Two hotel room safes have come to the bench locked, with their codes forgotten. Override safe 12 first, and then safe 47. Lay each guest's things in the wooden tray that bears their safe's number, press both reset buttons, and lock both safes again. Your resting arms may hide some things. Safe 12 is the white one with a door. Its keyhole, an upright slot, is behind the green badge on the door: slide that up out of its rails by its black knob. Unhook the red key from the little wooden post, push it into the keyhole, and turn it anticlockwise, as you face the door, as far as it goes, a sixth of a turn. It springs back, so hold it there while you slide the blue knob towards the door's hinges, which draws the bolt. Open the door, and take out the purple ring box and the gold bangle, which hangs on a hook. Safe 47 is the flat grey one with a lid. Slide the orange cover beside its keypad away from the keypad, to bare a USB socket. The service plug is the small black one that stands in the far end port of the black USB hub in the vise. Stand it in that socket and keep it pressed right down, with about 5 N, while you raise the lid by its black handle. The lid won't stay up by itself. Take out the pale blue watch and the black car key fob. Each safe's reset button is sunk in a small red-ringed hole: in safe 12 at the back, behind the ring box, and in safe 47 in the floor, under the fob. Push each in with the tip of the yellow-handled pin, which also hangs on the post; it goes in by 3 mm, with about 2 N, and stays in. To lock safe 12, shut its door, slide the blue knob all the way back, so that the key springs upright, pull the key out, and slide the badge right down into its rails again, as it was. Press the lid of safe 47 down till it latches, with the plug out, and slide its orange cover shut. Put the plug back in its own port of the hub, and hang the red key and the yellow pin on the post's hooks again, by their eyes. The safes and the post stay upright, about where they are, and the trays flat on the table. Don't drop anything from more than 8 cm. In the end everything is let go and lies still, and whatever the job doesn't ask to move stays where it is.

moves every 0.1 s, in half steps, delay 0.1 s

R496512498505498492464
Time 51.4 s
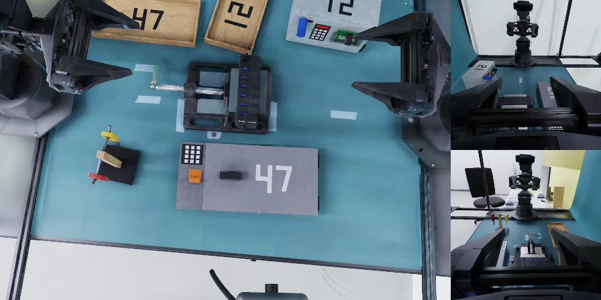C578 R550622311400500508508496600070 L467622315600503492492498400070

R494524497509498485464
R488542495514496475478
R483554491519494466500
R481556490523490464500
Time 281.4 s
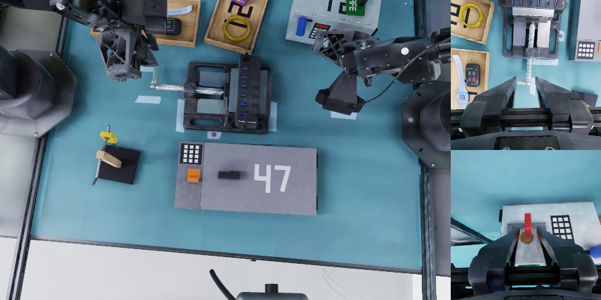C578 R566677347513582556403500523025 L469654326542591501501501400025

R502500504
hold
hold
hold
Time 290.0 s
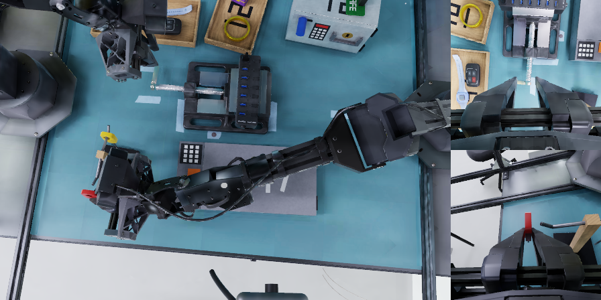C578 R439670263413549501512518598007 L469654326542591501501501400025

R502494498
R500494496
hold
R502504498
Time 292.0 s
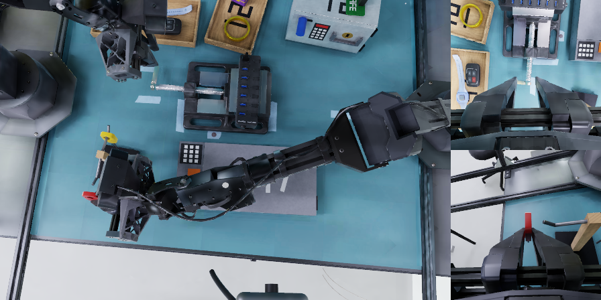C578 R440671262413550500510518598007 L469654326542591501501501400025

R500494524
R498494526
R500498526
R500496526
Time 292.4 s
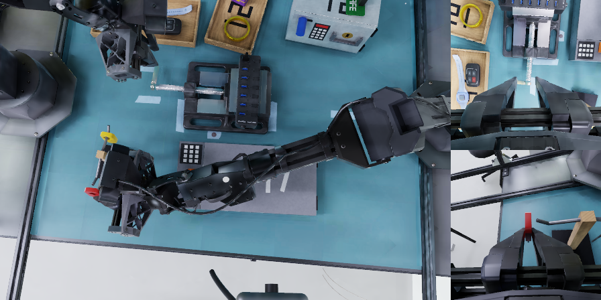C578 R440671264414551499510519598007 L469654326542591501501501400025

R500496526
R498494522
R498492520
R497492518
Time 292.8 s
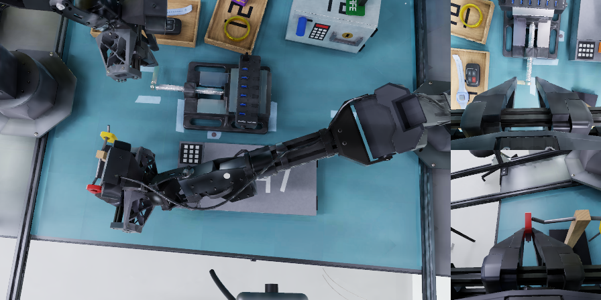C578 R441672265414551499509519598007 L469654326542591501501501400025

R495492518
R495492518
R495492518
R495492518
R497496516
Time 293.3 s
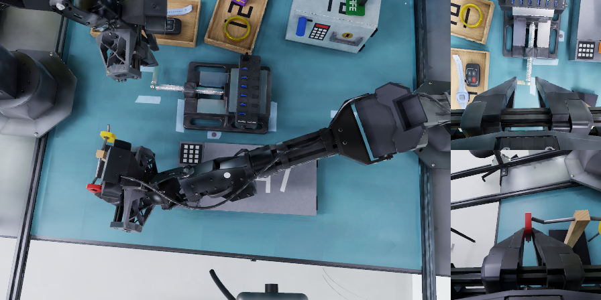C578 R441671266414550499510519598007 L469654326542591501501501400025

R499500512
R499502510
R500506506
R501502492
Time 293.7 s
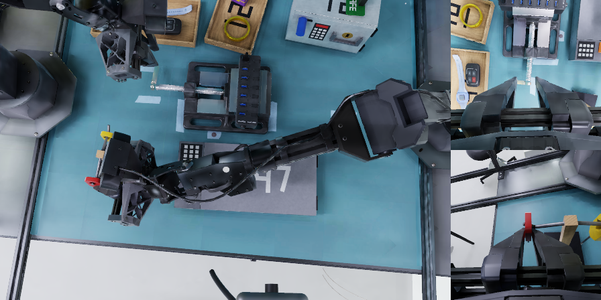C578 R440670269413550500511519597007 L469654326542591501501501400025

R504502480
R503500482
R501500486
R501502490
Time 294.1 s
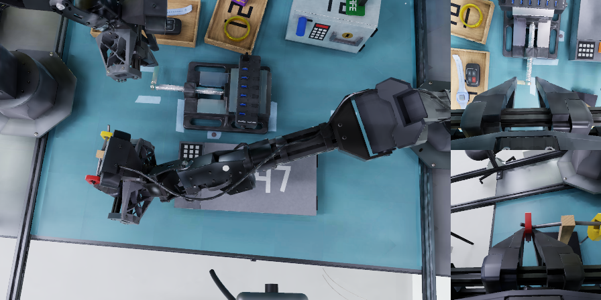C578 R440671269414550500512519597007 L469654326542591501501501400025

R501498492
R500502496
R500498496
hold
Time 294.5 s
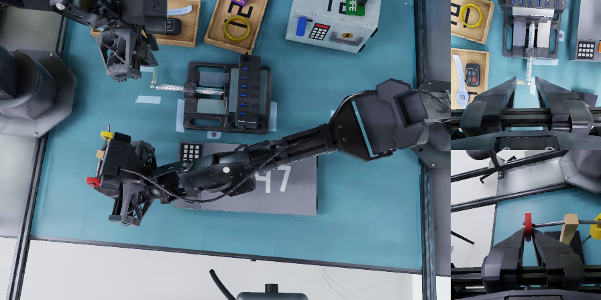C578 R440671268414550500511519597007 L469654326542591501501501400025

hold
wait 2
R500502504504502500494
R501502508506502500494
R501504510506504498494
